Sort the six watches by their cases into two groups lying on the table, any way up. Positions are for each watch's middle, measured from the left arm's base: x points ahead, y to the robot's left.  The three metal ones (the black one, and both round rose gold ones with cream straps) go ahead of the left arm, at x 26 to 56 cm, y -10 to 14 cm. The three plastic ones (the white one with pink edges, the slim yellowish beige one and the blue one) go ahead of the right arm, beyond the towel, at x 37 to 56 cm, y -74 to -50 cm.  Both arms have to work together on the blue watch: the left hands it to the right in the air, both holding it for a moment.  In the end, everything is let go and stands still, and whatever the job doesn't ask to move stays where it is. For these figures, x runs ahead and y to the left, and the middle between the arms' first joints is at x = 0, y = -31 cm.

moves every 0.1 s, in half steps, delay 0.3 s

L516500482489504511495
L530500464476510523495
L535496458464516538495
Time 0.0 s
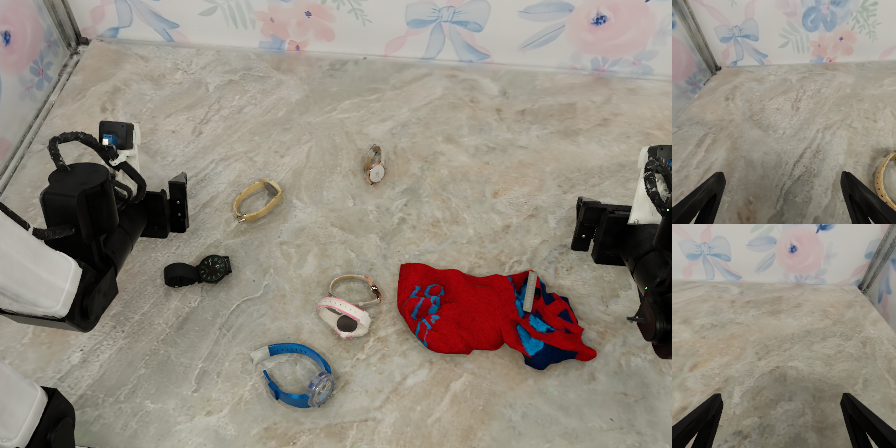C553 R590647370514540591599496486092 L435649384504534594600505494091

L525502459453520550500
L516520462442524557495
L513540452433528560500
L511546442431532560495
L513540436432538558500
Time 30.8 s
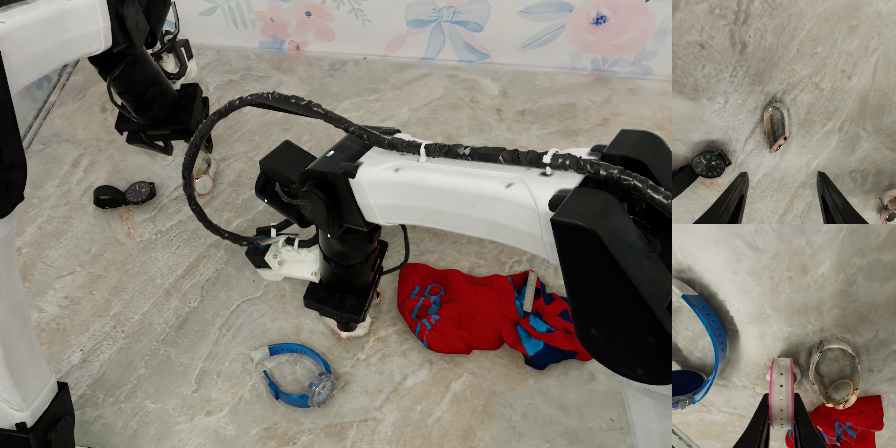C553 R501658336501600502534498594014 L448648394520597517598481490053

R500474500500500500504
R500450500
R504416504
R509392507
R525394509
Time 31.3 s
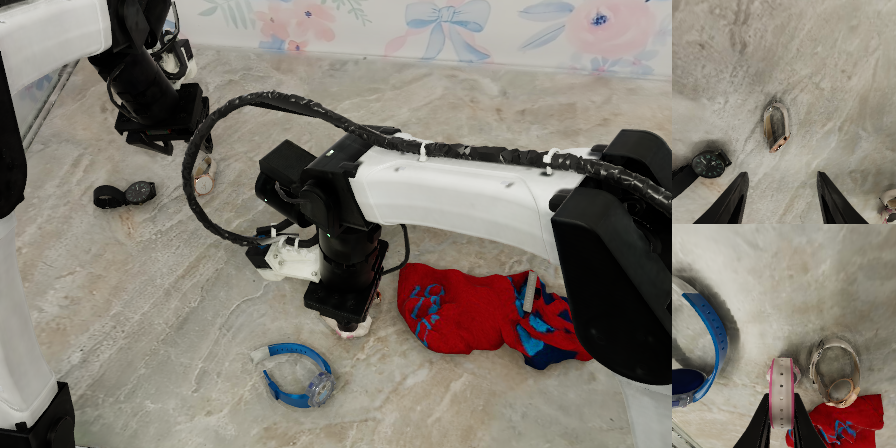C553 R501656336502600501534498594014 L448648394520597517598481490053

R540404512
R539436504
R526460497
R511476491
R503480494
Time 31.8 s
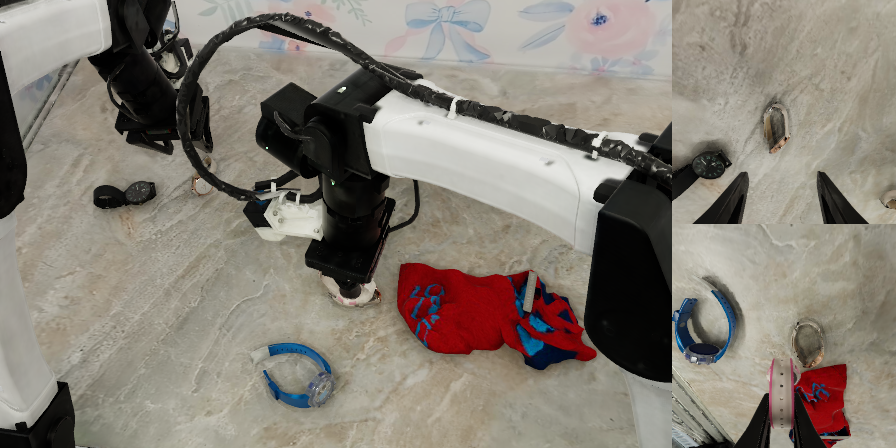C553 R503642340501600502535498594014 L448648394520596517598481490053

R500480496
R498480498
R498480498
R496482498
R498488498
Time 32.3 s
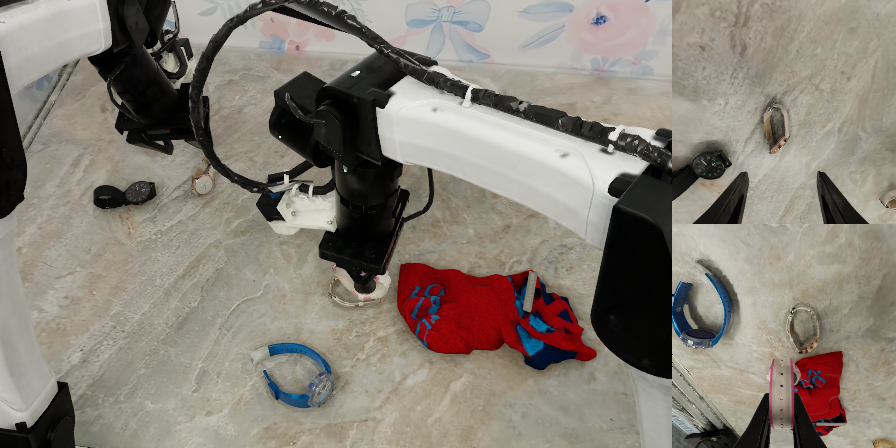C553 R506640340503600500535499594014 L448648394520596517598481490053

R498498498
R498504498
R498504498
R498504498
R500504498
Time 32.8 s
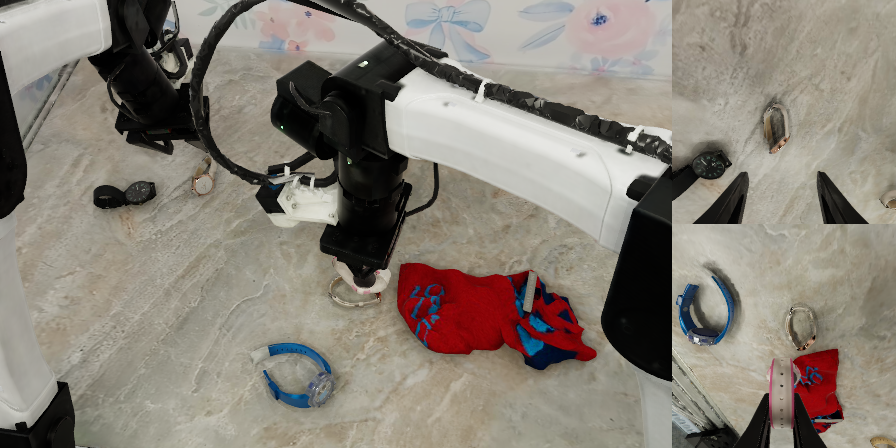C553 R506637340501600502535498594014 L448648394520596517598481490053

R500504500
R500504500
R500504500
R500504500
R500504500
R530504519 L515502472498502502500
R559504537 L532502444
R600502563 L547496416499508506500
R629498584 L560478410505512507500
R637492591504496504500 L559470417509516509500
R635492589504492504500 L553478415507516511500
R631496585504490502500 L548486414504516514500
R631496585504488502500 L548490410502518516500
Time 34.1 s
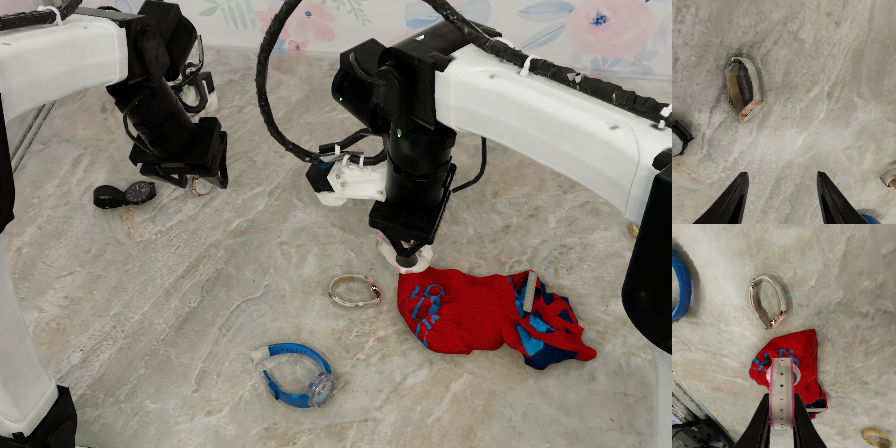C553 R522638350503600500538499593014 L456651379520597511597482483053

R629496590504488502500 L546490408500518516495
R631504591502488498500 L543490404500518516495
R633518587500488496500 L541490403498516516500
R634522581502488496500 L539492403498516516500
R636520581515488492500 L539492403496516517500
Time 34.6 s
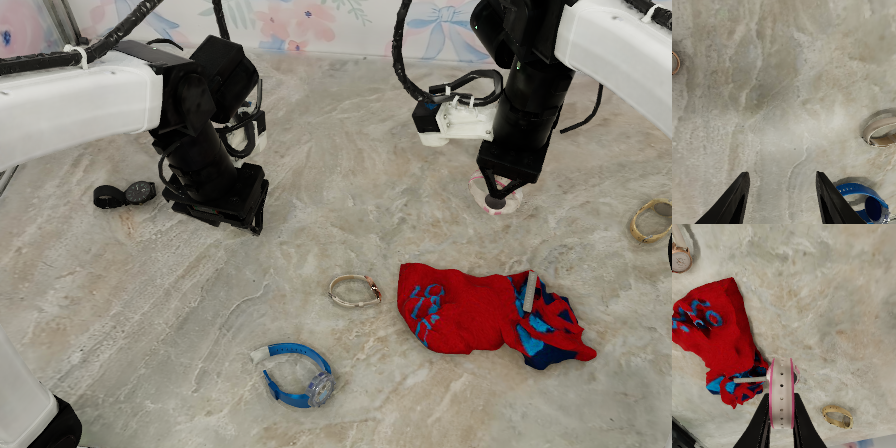C553 R550635369501600506539494592014 L469650360515599508593488465050

R637514585527490491500 L537494401496516517500
R633528589525490493500 L537494401496516517500
R632544597517492494500 L537492399496516517500
R600586581490492499500 L537492401498512514500
R565622555468492504500 L537492403497510512500
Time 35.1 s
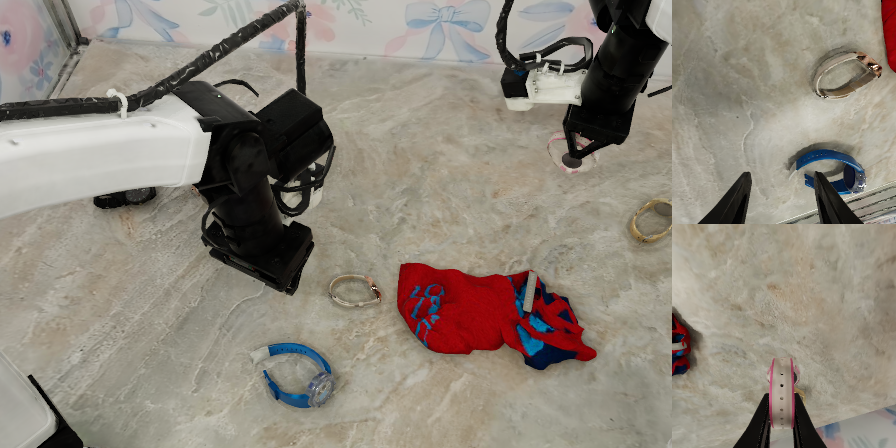C553 R578635385503599515538484591014 L481650340509600503585493448049

R524618515462492506500 L538490413499502510500
R498598480465494508500 L539490421501498508500
R492558465475496507500 L525492453503492508500
R494532481489498505500 L508494481503490508500
R495528489493498505500 L496496502503488506500
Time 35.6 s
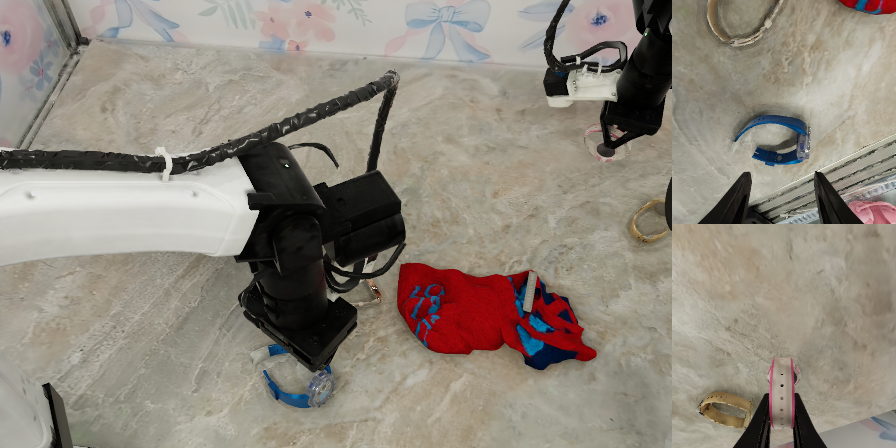C553 R596651400505599511536488593014 L491649318504600498577496436049

R495522493495500505500 L495494509505490505500
R496512498 L495494509505492505500
R496512500 L495494509505494505500
R496512500 L497496508504496504500
R496512500 L497498506
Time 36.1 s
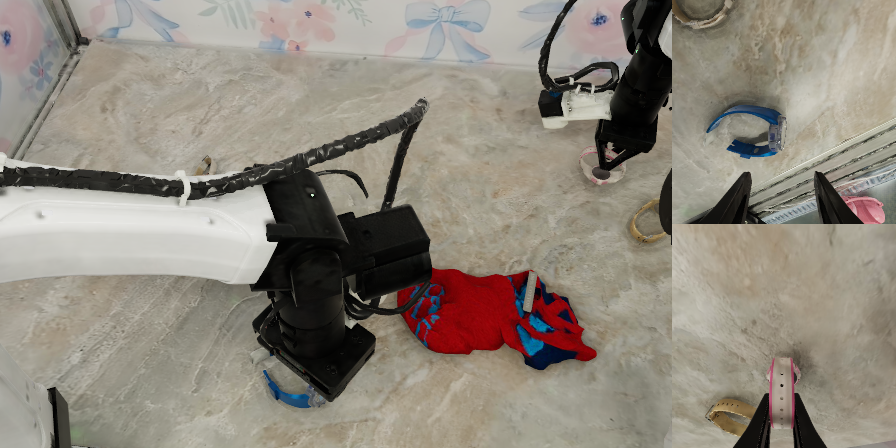C553 R595655396504600504535495594014 L493649313503600497577496437049

R498512500 L496500504
R498512498
R500512498
R500512496
R502508498
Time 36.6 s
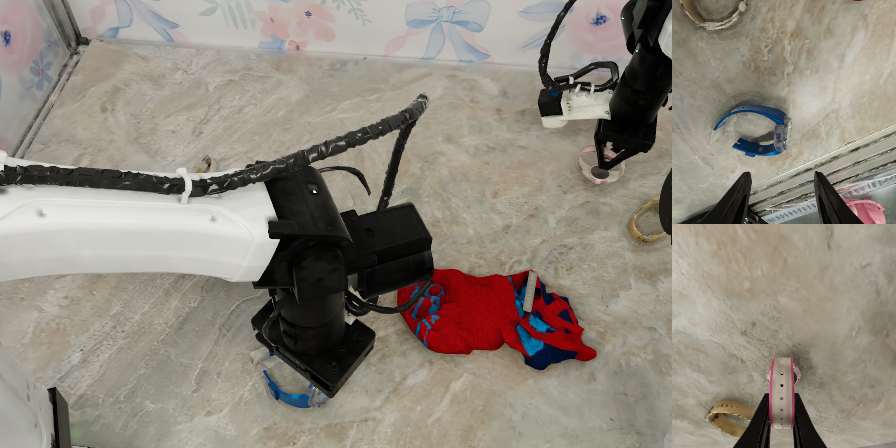C553 R595655397503600505535495594014 L493649314501600499579499439049

R502508498
R502506498
R500504498
hold
hold
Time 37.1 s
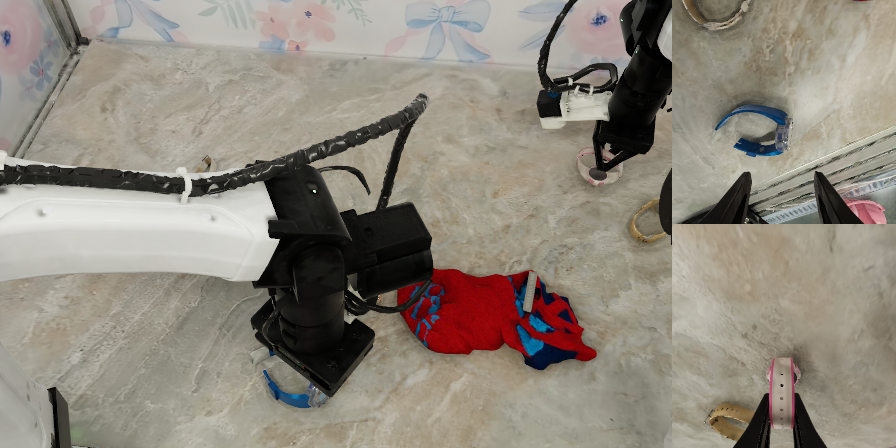C553 R594656397502600504535496594014 L493649314501600500579499439049

hold
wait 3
R500500500500500500531 L502532498500506500500
R500500500500500500531 L502566498500512500500
R500472500500500500519 L500586496498512502500
R500444498 L498590496498508502500
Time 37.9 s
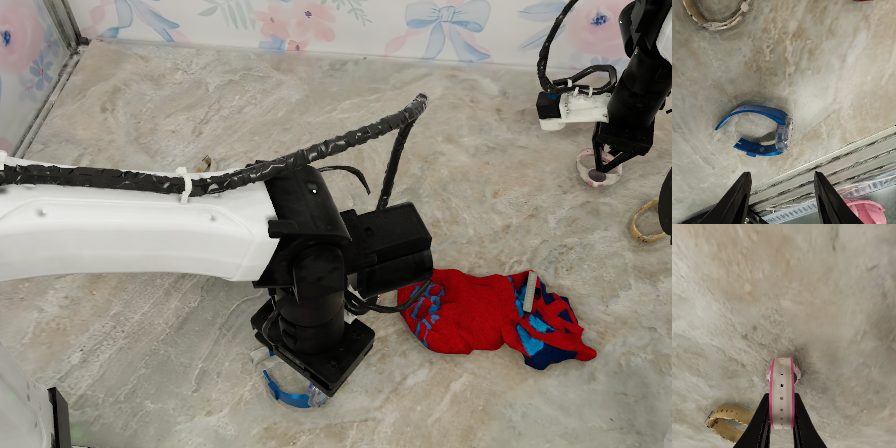C553 R594657397502600504535496594025 L493649314501600500579499439049

R500420500516500496500 L506566499500506498500
R499410488524500495500 L508548501501504494500
R498430482520500496500 L506528501501502494500
R507424521532500494500 L502518500
R508438535528500495500 L498512498
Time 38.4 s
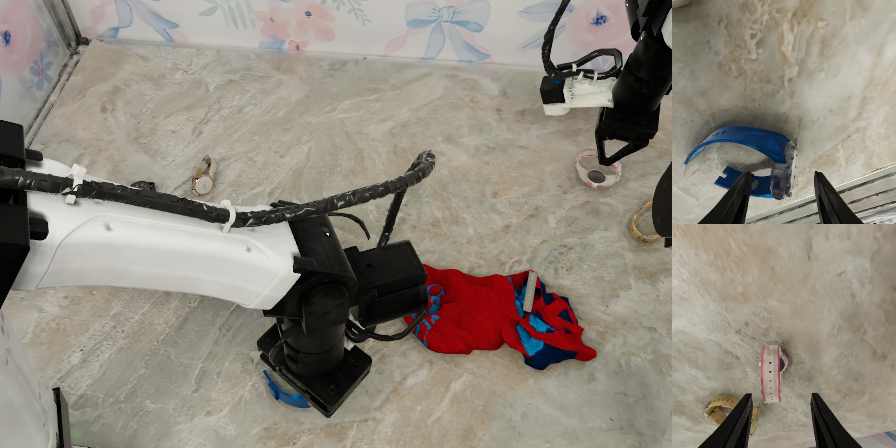C553 R594653394502600502535497594043 L493663314499600499577500436049

R505462522518500496500 L494512497
R503470512512500497500 L491512495498502502494
R503470512512500497500 L489512493498502504494
R503470508510500499500 L489510493498502504488
R502472504508500499500 L493506495498502502488
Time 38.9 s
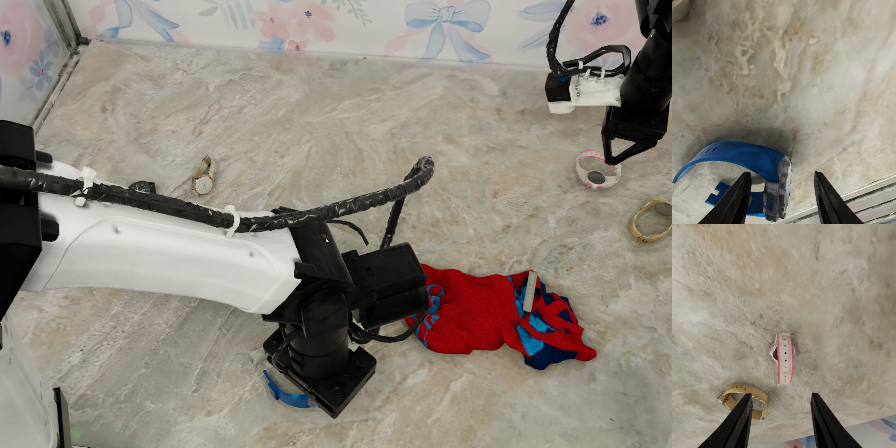C553 R594647396503599512535488593044 L494664314502600500577498436046

R502478502 L498502496500502500488
R500490500 L500500498500502500488
L502498500500500500488
R500506498 L502498500500500500488
R500506498 L502498500500500500489
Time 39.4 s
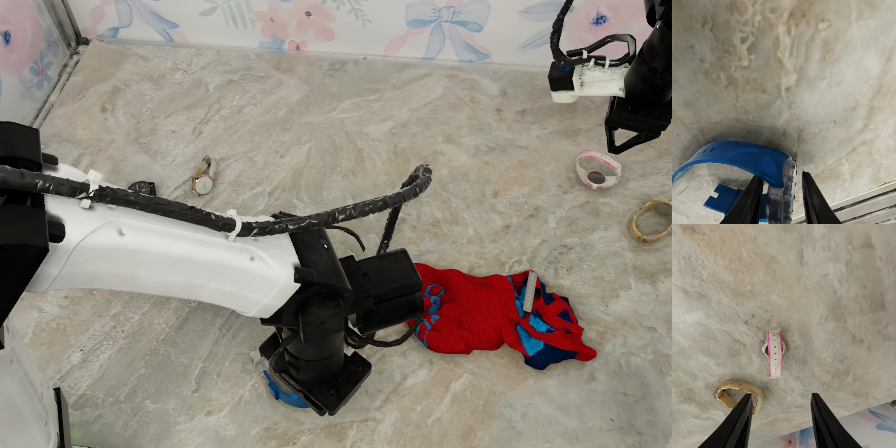C553 R594643397504599516535483592044 L493665314500600499576499435027

R500504498 L502498500500500500491
L500498500500500500492
L500498500500500500495
L502498500500500500495
L502476500500500500504
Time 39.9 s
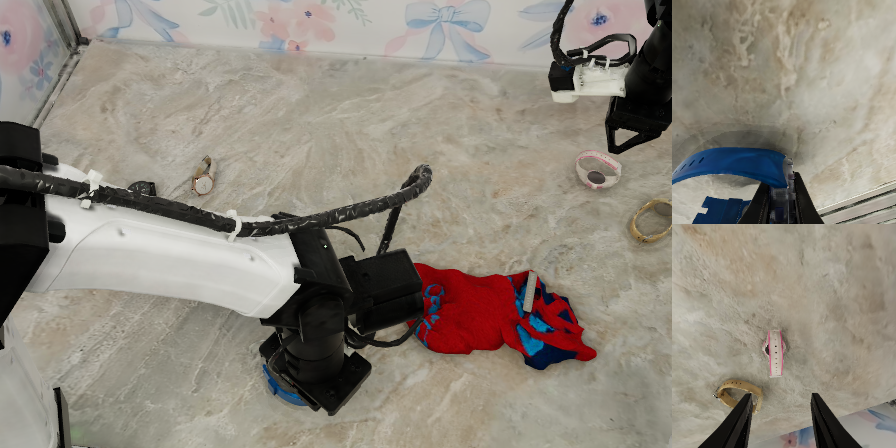C553 R594643397504599516534484592044 L493665314500600499576499435014

L502452500
L503418506
L505392511
L505392522
L499406530
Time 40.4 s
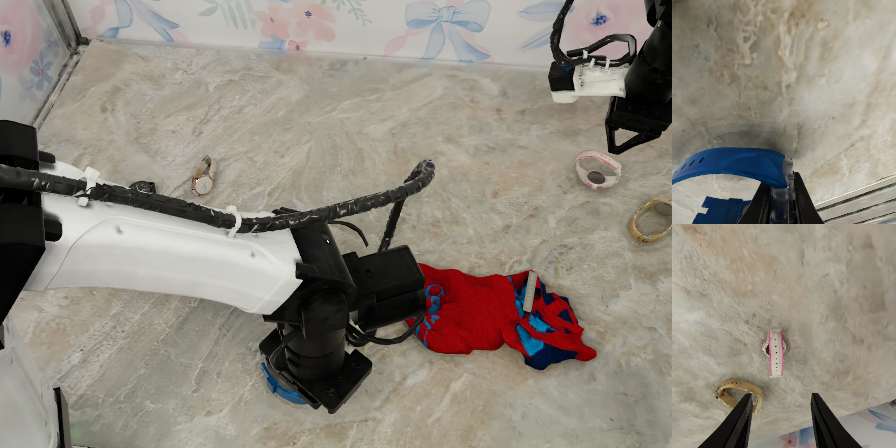C553 R594643397504599516534484592044 L493662314499600499576500435014

L487444524
L483470510
L484488498
L490490497
L496490500
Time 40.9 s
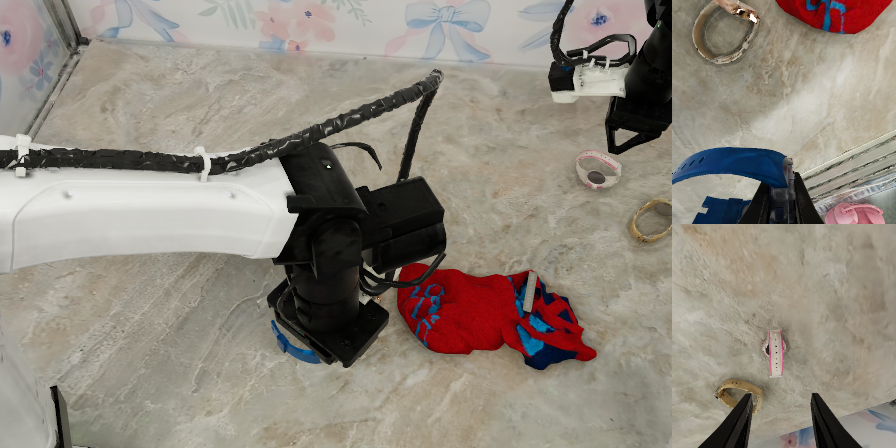C553 R594643397504599516534484592044 L496647319501600500576499435014

L498490502
L500490502
L502490502
L502490502
L502492502
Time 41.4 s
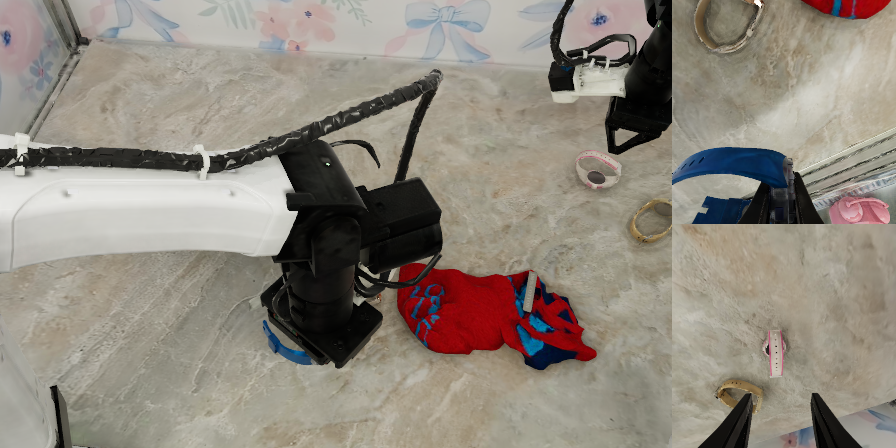C553 R594643397504599516534484592044 L494647318499600499576500435014

L502494502
L502496502
hold
hold
hold
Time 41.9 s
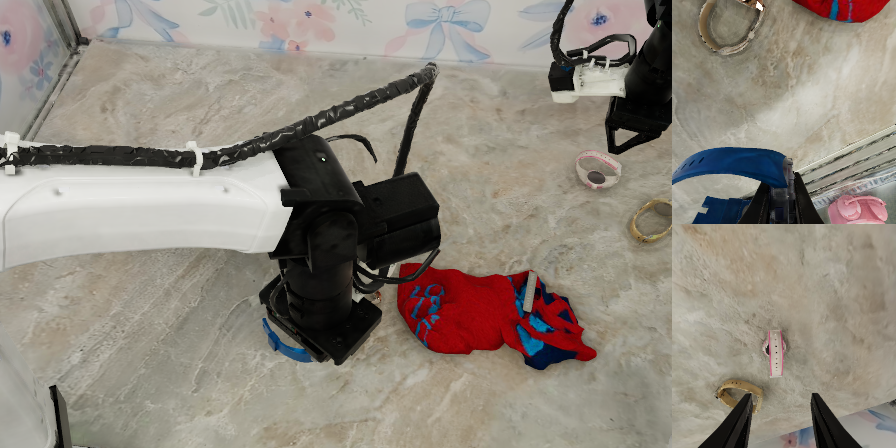C553 R594643397504599516534484592044 L495646319500600499576499435014

R472498481497500512505 L509490527493484491500
R443492462495502525505 L518480554486468480500
R413480446500514552509 L526474569469444461500
R395458446509528574507 L529478563454432447500
R386448453519538590509 L536482550446430434500
R387446467525546598506 L543476541445432422500
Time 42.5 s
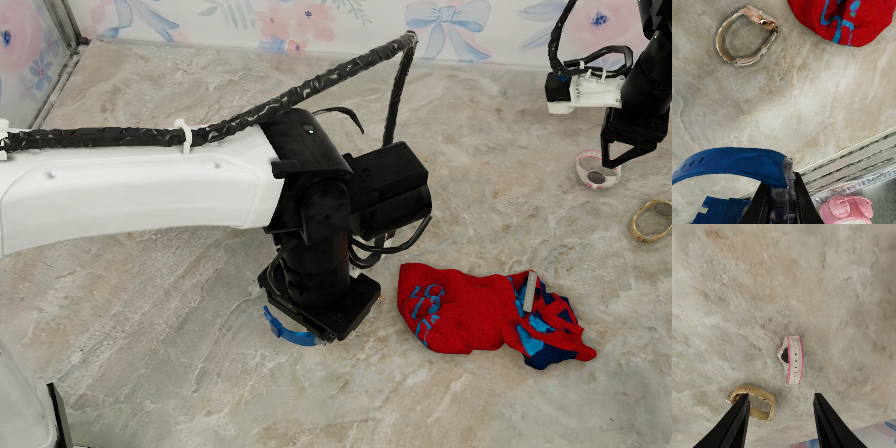C553 R590646390494599509537493593051 L495642327510599495584489447014

R395452476530544599508 L551472536450440415500
R397450484536542599505 L557466540455446409500
R396444490541530594508 L562460547465458407500
R399436494547520591506 L561454555471466407500
R400430502552506587508 L560446562481478408500
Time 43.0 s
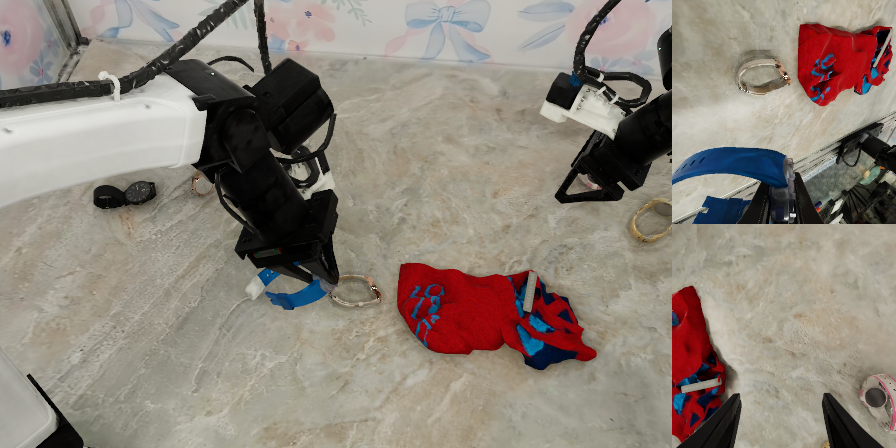C553 R570644374448583522558514580064 L497640338554582482583445499014

R400428502556492582506 L556440564489488409500
R394426504557476574508 L552438564500498411500
R390424503560464566506 L547446561506506417500
R382424506565454555509 L541450560517512423500
R378438504564446547507 L535444560528514428500
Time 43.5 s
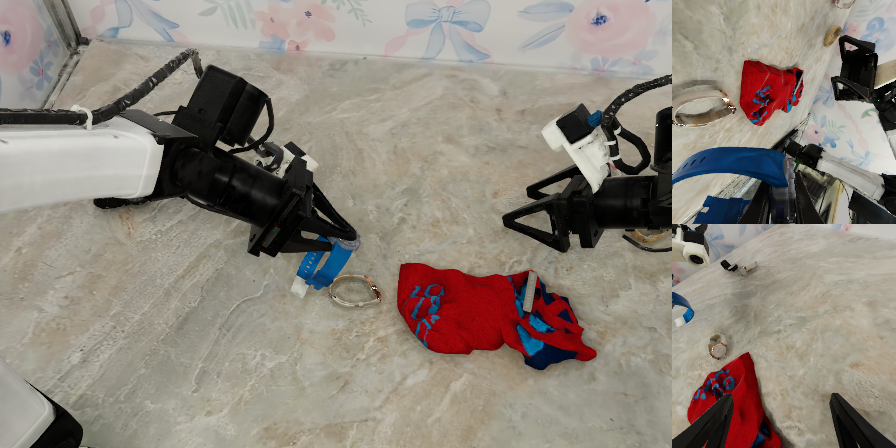C553 R553643366421547540556528578076 L503636348587548488549416522014

R374452505561446537509 L532436567537512439500
R374458505558448530506 L528432569542510449500
R412458504547462521500 L522438550538508461500
R455452507538480514500 L511450523529508474500
R491456505527494507500 L504470498518506484500
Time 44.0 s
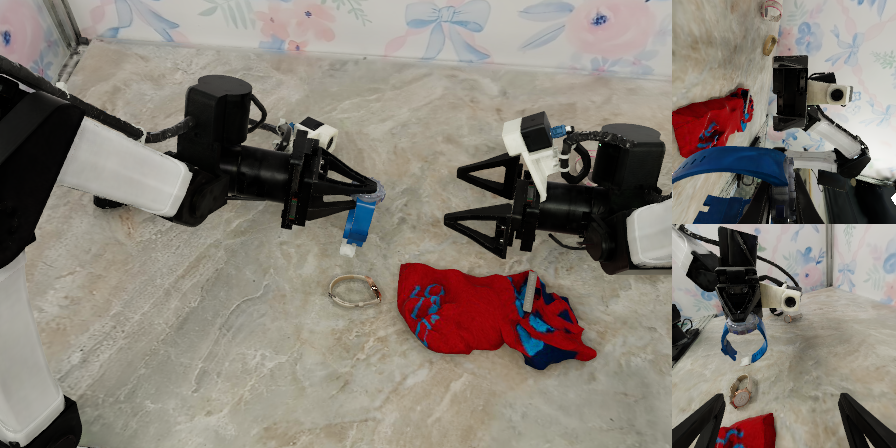C553 R532638366404512526528518594089 L511632362599512490514403517014

R503472508517500504500 L501490494509506491500
R503482510510500503500 L501498494507504495500
R503484510508500503500 L502502496505504495500
R501488510506500501500 L502504496
R501496508 L502504498
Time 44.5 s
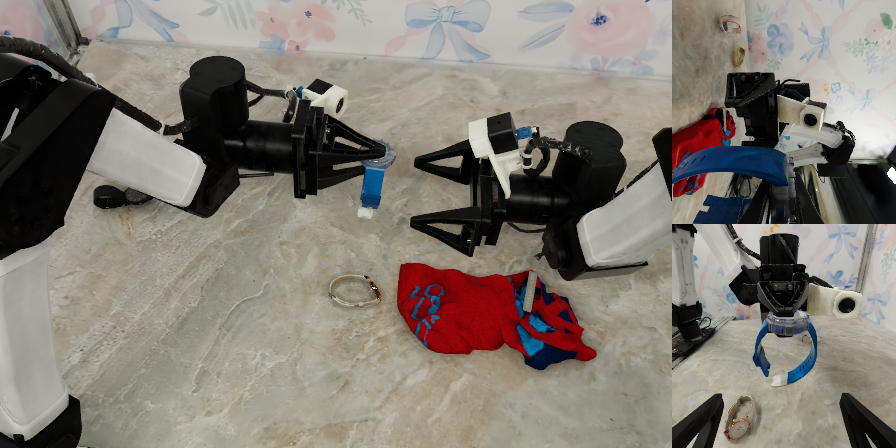C553 R522634365401502514514504599091 L513624368599501489502400505014

R500504504
R500506502
R500506502
R500506502 L500504498
R500506500 L500504498
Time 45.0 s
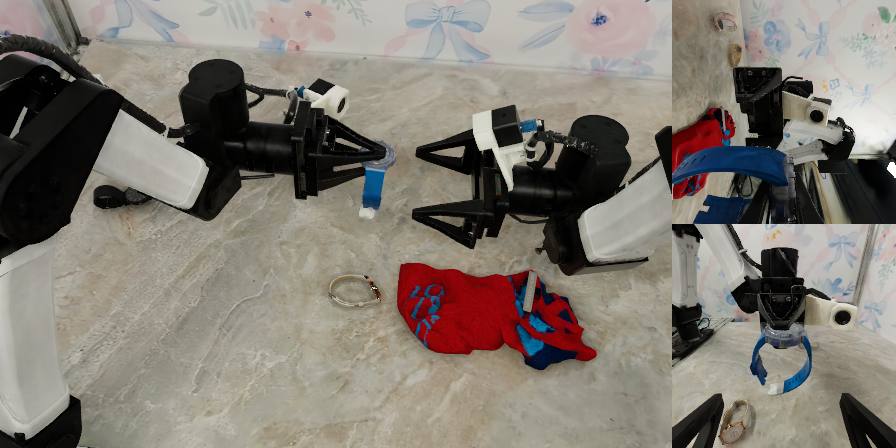C553 R523632367401501514514501599091 L513624367599500487500400502014

R500506500 L500504498
R500506500 L500504498
R500504500 L500504498
L500504498
L500504500
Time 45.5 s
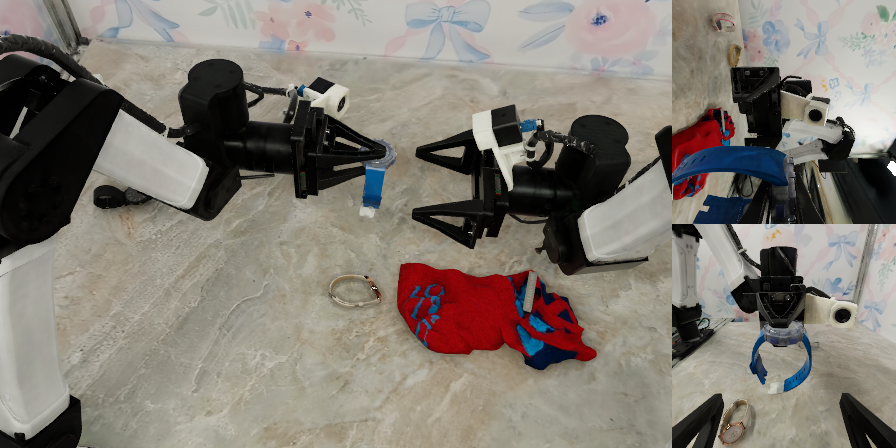C553 R523632367401501514514502599091 L513624367599499487500400502014

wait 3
R466500500
R430500502
R412500506
R409500511
R435500516500508500500
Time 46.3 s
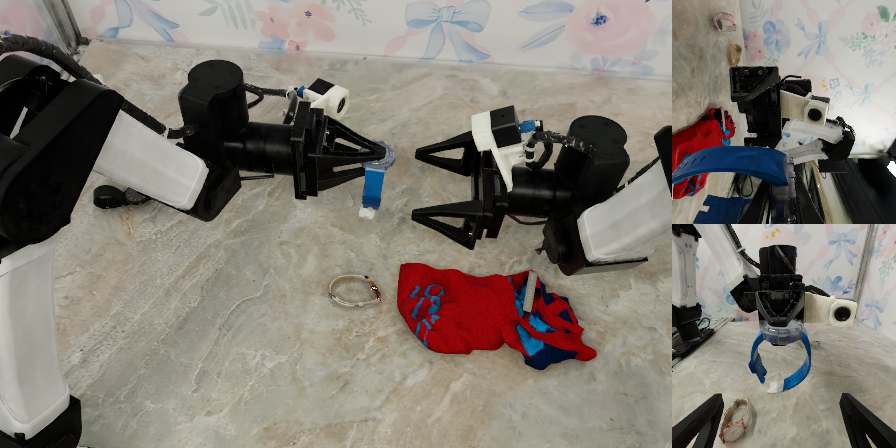C553 R521633367401501513513502599091 L513624367599500487500400502014

R456502519498510500500
R476502515500508500500
R485500512500506500500
R493498509500506500494
R493498505500504500494
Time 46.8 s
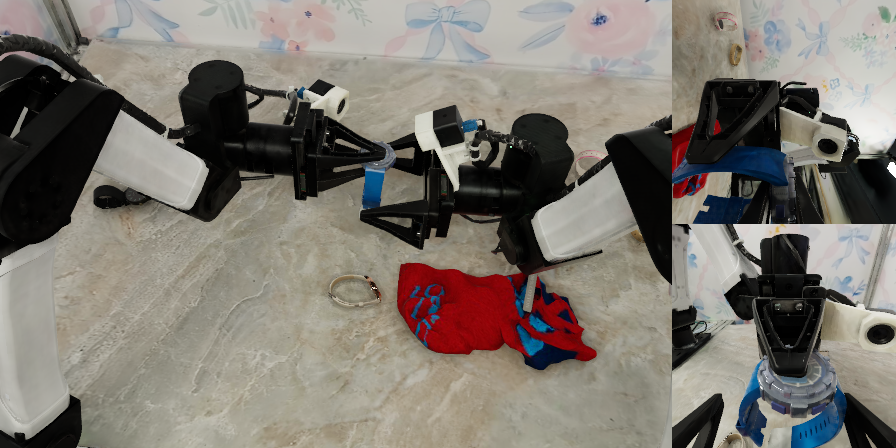C553 R507633367401502512512502599091 L513625367599500487500400503014

R493496505500502500488
R492496503500502500488
R494496501502502502488
R496498500502502502488
R498498500502500502488
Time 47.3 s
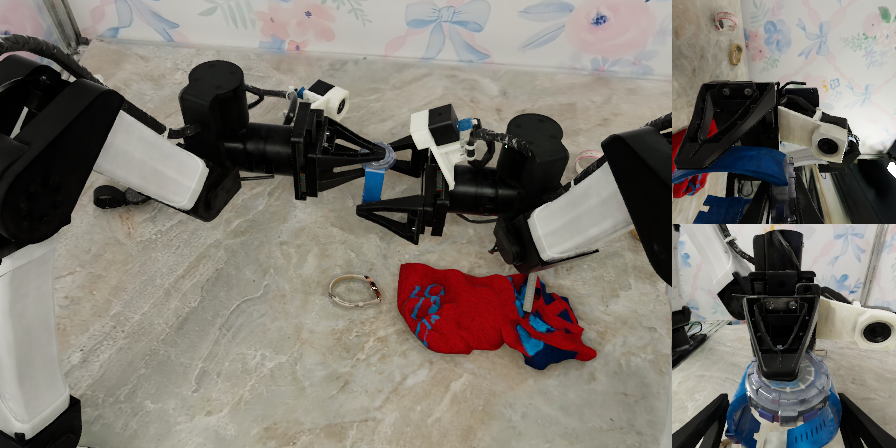C553 R506633368401502514514502599079 L513625367599500487500400503014

R500498500500500500488
R500498498500498500488
R500498498500498500494
R500498498500498500494
R500498498500498500494
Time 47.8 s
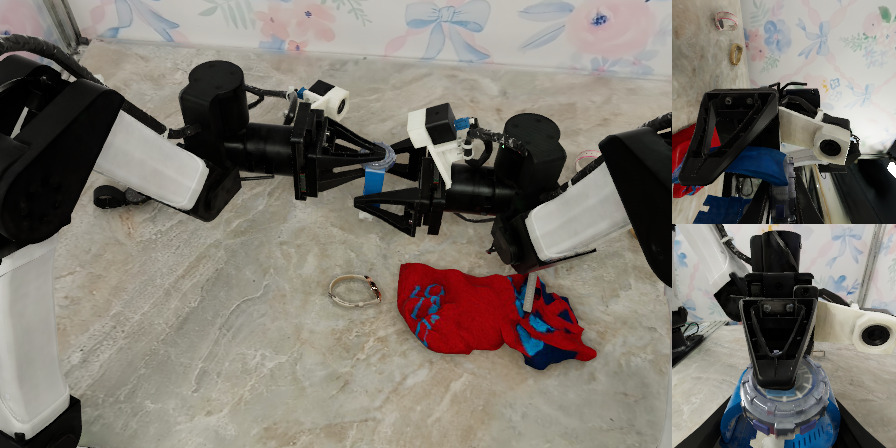C553 R506633368401502515515502599064 L513625367599500487500400503014

R500498498500500500504
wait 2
L500500500500500500527
L500500500500500500527
L500498500500500500517
hold
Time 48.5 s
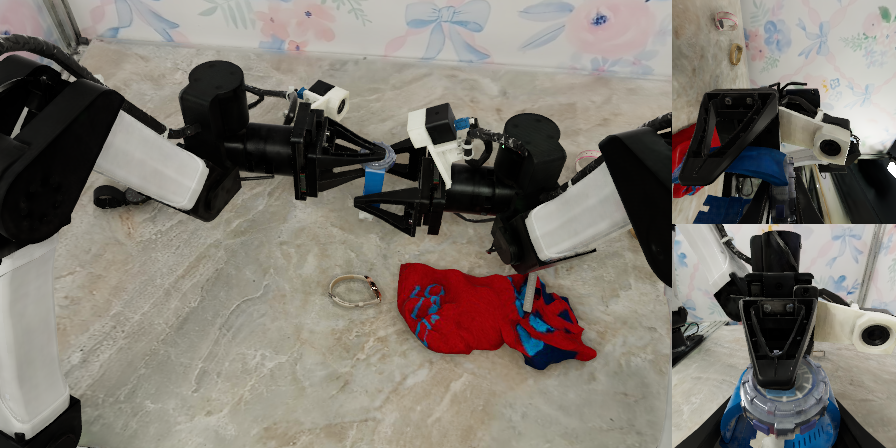C553 R506633368401502515515502599064 L513625367599500487500400503019

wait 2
R536500496 L468498504
R572498492 L434500508
R612502491485512494500 L414506502498494504500
R637494498475526489500 L412508490499490508500
R625492502459534475500 L446504470508494513505
R603506506444536466500 L474506463516500520505
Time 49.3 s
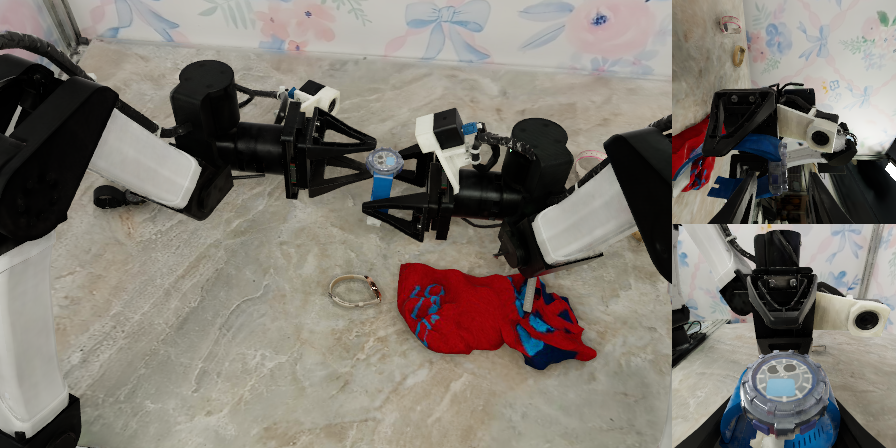C553 R511635368401503516516506598064 L508626369599500489501400505040

R592532511434536451500 L494518462524504529505
R592556515427536442500 L500532464526504537500
R600570513427530426500 L506536469533508544500
R613568503430524416500 L510536465540514550500
R616564493436512403500 L506536463545522555500
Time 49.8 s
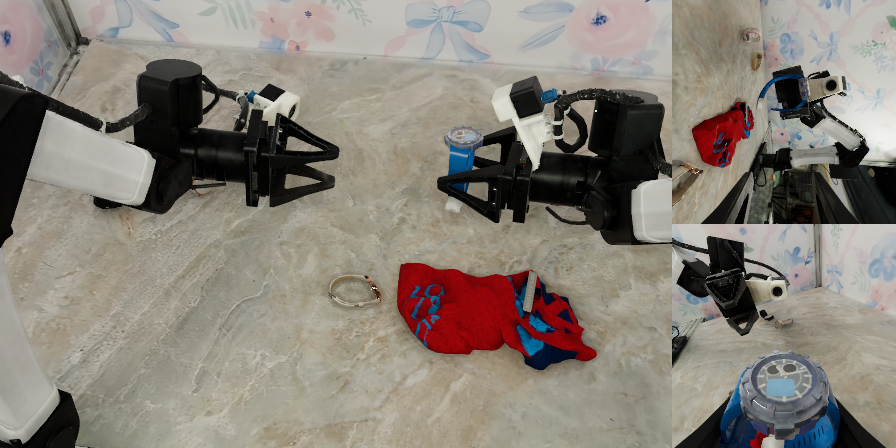C553 R533631372410524536541521589064 L499628366599512494511401498047

R619572484438500397500 L501536460547530559500
R619588470443488390500 L497536458550540563505
R620588460446480385500 L495538456552548564505
R622590462452480401500 L491548455550558569500
R620588472460484416500 L487558453549564573500
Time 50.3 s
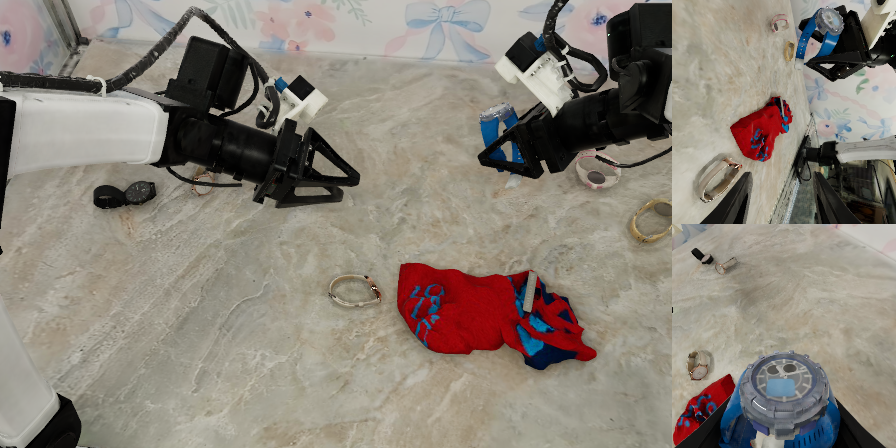C553 R551634383441573535563515576064 L503633363590542491538413469048

R600610474469492441500 L480560452549574575500
R578628477476496463500 L476554452549580575500
R550608482484498480500 L473548457551588575505
R533586490491500489500 L471544461553592576505
R520556498497500494500 L468542464551592575505
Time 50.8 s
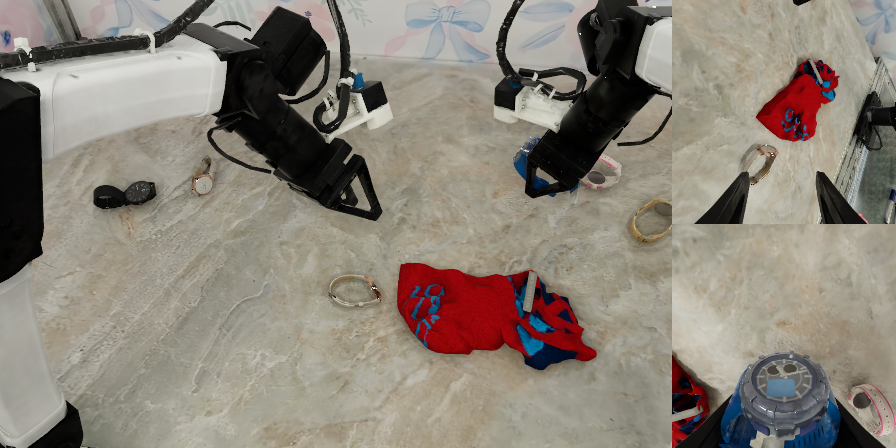C553 R569650382485598514561498579064 L508637358562577484544449426052

R512540499 L468538467551588573500
R510532497 L472542465537574562505
R507526493 L480544464528560551500
R507524489492500501500 L479532478514536537500
R506522485492500501500 L477516491507518523500
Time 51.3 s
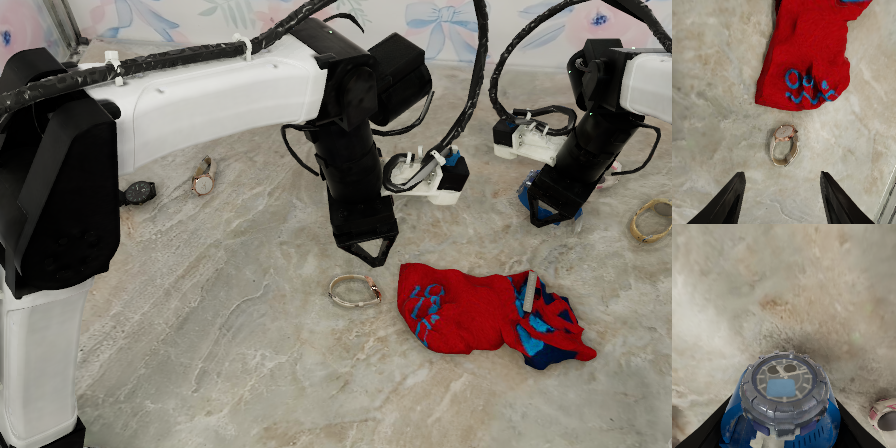C553 R573662382492599512561496579064 L510644350519598493504492400059

R506522485490500501500 L476504503504506514500
R506522485490500501500 L480498502501502510500
R506518485492500501500 L482498500499500508500
R505510487494500501500 L484498498497498506500
R503504490 L486498498496498504500
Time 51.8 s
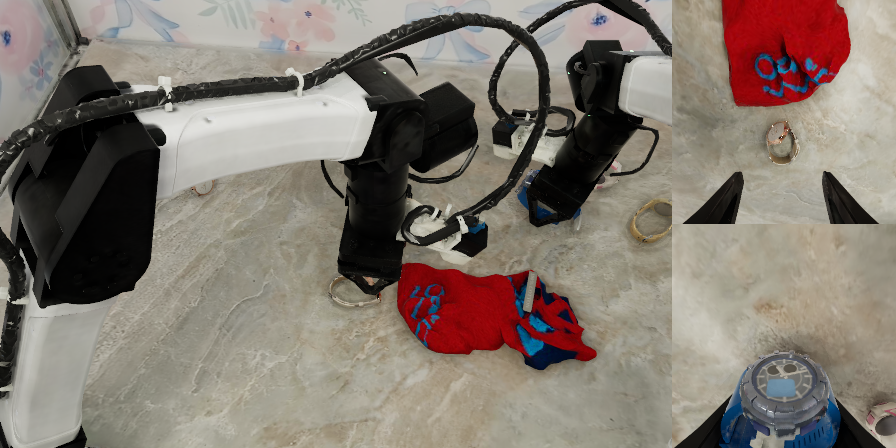C553 R573664382492599512560495580064 L510649347503600501483502401062

R503504490 L490500499
R501504490 L494500499
R501502490
R501502490
R501502490
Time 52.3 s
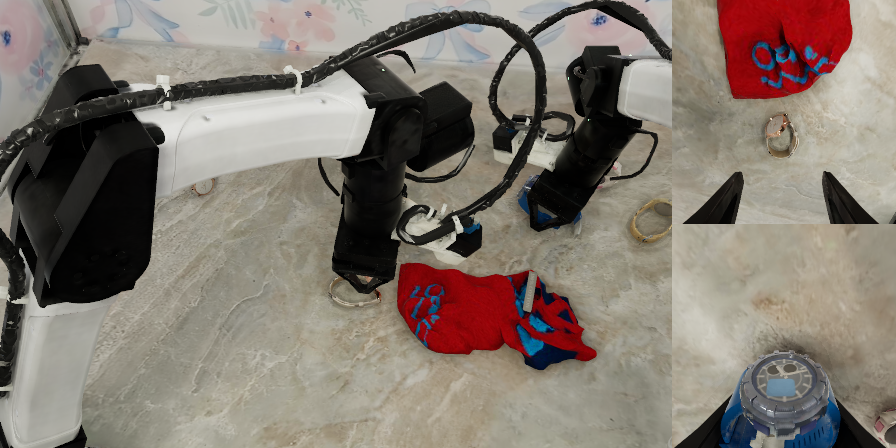C553 R574665382492599511560496580064 L508649347500600500483500401062

R501502492
R499500494
R498496500
R497494506
R497494508
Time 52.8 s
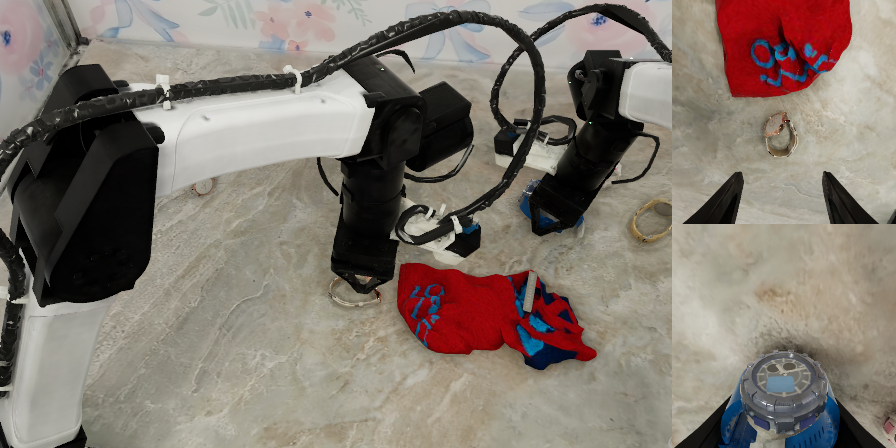C553 R574666380492599509560498580064 L508649346500600500483500401062

R497494508
R497494508502500500519 L500536504500492500500
R497494508502500500519 L499574506500484500500
R499458508502500500512 L497598506498484500500
R501420508 L501604506500486500500
R501388508 L509580509502490498500
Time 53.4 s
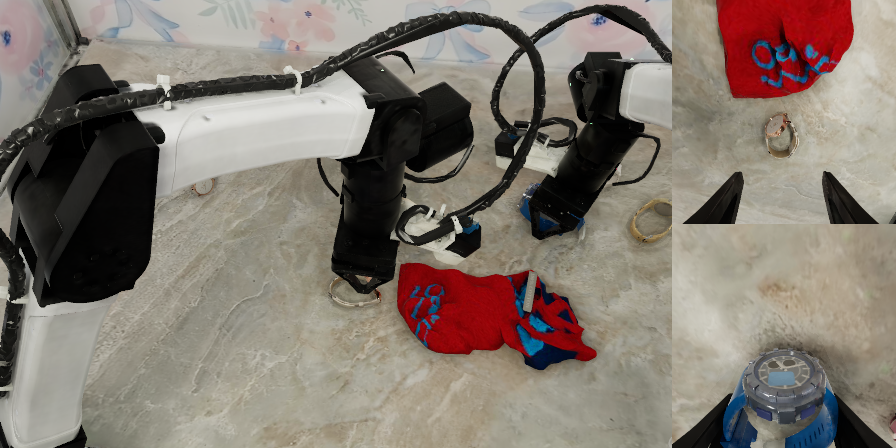C553 R574666379492599508560499580075 L508650347500600500484500401062

R502370502 L513558509504494496500
R502398496 L511532509504496496500
R501432490 L504520504
R500468486 L500516502
R501482492 L498516498
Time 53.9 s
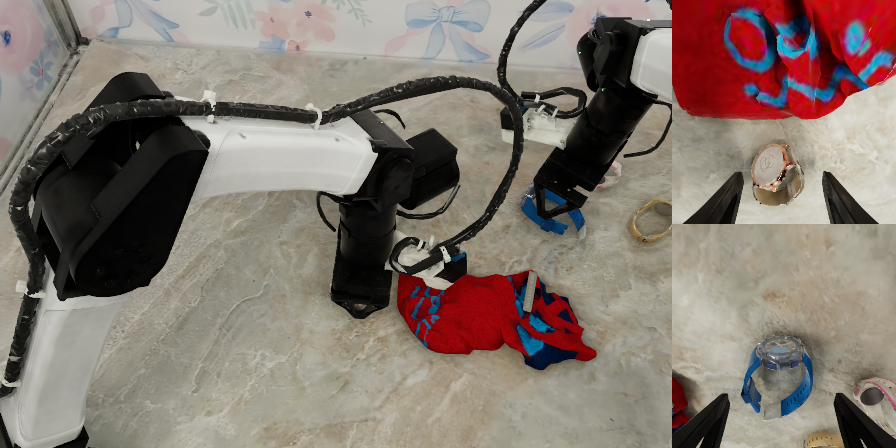C553 R574651382492599509560498580081 L507665347499600500489500401062

R502482500 L496514496498496502494
R502482504 L494514497498496502494
R503482506506500499500 L494514497498496502488
R501482506508500499500 L496510498500498502488
R501484506506500499500 L498504500500498500488
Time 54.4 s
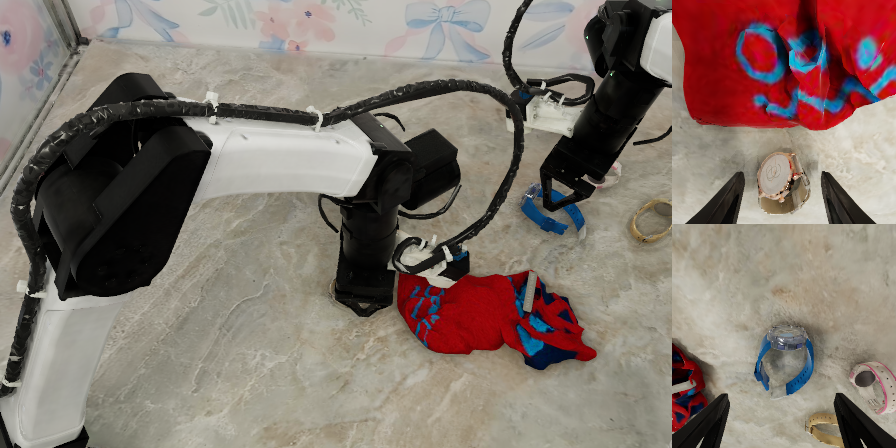C553 R574649379492599506560500580081 L508666348501600500490501401057

R503490506 L500500500500500500488
R502500504 L500500500500500500488
R502504504 L500500500500500500488
R500504502 L500500500500500500494
R500504504 L500500500500500500494
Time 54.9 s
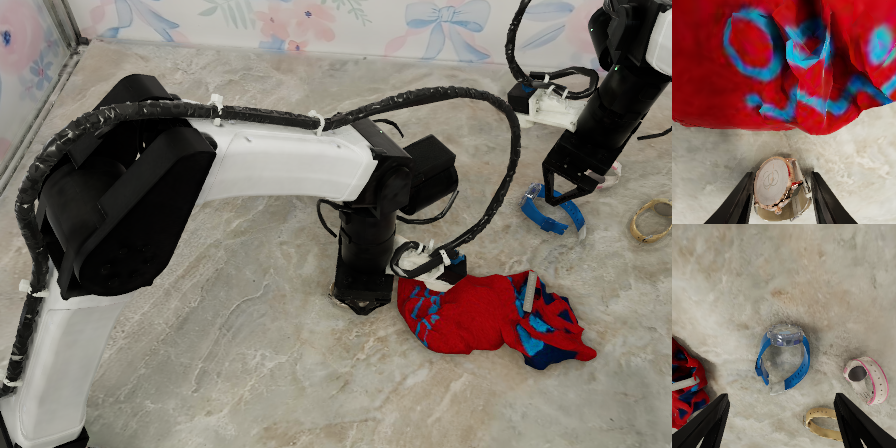C553 R574646380492599509560498580081 L507667347500600500491500400043

R500504502 L500476500500500500494
R500504502 L500452500500500500504
R500504502 L494416503
R500504502 L491386505
L479382509
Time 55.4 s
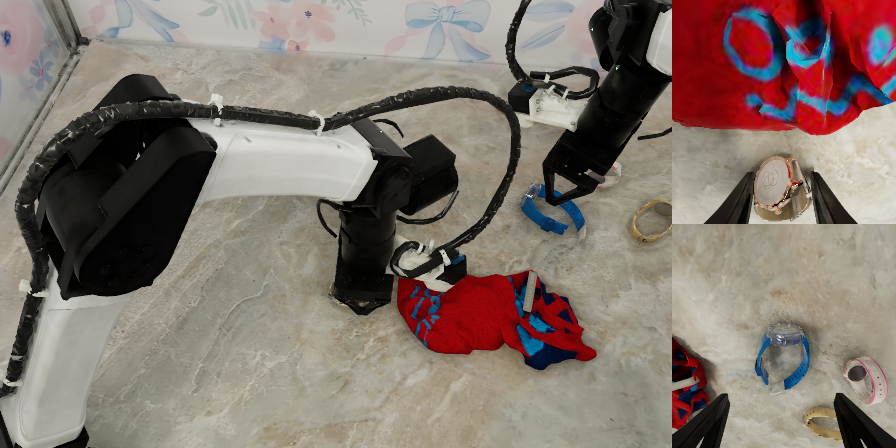C553 R574646380492599509560498580081 L507667347499600500491500400044

L463386508
L468416504
L480442498
L495460495502506498500
L501466494502508496500
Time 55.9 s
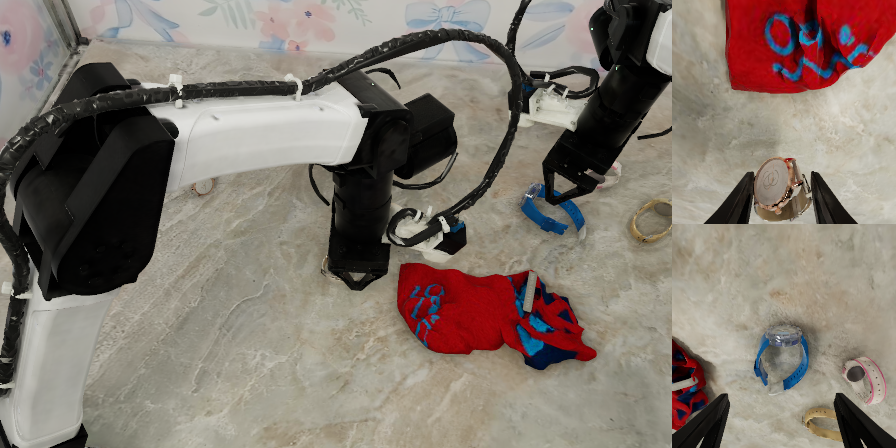C553 R574646380492599509560498580081 L504654349499600500494499400044

L504466498504508496500
L506466499503506494500
L506468499503506494500
L506474499503504494500
L504486498
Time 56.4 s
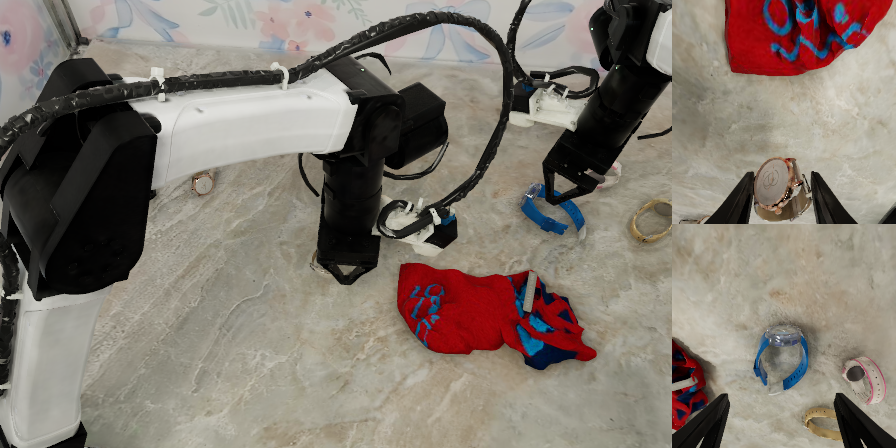C553 R574646380492599509560498580081 L502651349497600498493498400044

hold
L502504498
L502506498
L500506500
L500504500
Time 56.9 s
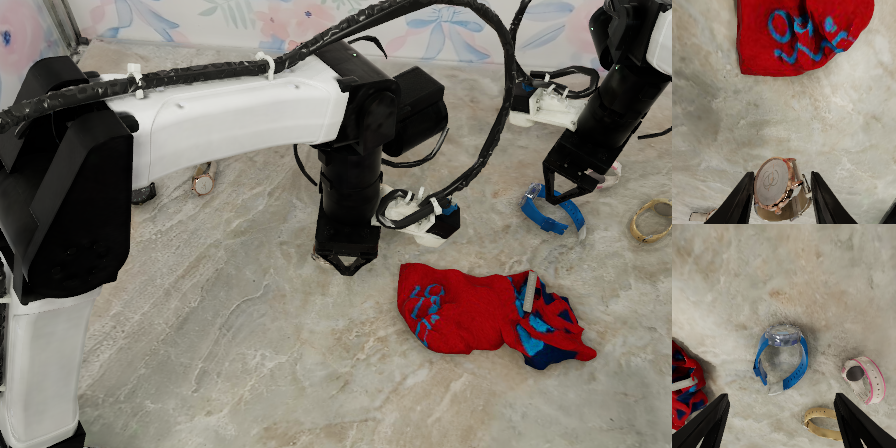C553 R574647380492599509560498580081 L502647349500600500491500400044

L500504500
L500504500
L500504500
L500504500
L500504500
L469504510
L438504521
L395502534
L369492549
L361488554506504497500
L361490552506508497500
